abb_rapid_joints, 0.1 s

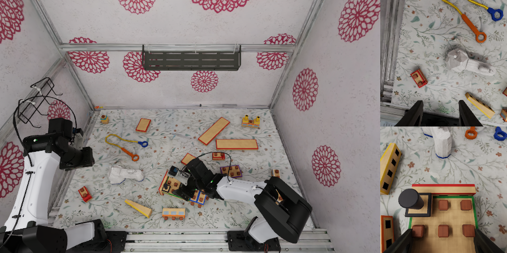R joints 48 85 36 3 -17 -16, 210 1 70, 24 70 -68, 95 -32 0, 77. L joints 12 71 76 -79 0 -1, 237 350 223, 29 6 -95, 20 -98 0, 45. Camera -130 -65 890, 63 1 -77, 0 -100 -1
T_ROB_R: MoveAbsJ [47.5,85.3,36.2,3.3,-17.5,-16.2], vmax, fine, tool0;
T_ROB_R: g_MoveTo 77.1;
T_ROB_L: MoveAbsJ [11.6,71.3,76.5,-78.6,0.3,-0.7], vmax, fine, tool0;
T_ROB_L: g_MoveTo 45.5;

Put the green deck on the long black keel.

T_ROB_R: MoveAbsJ [47.5,85.5,36.1,2.6,-17.5,-16.2], vmax, fine, tool0;
T_ROB_R: g_MoveTo 41.8;
T_ROB_L: g_MoveTo 46.0;
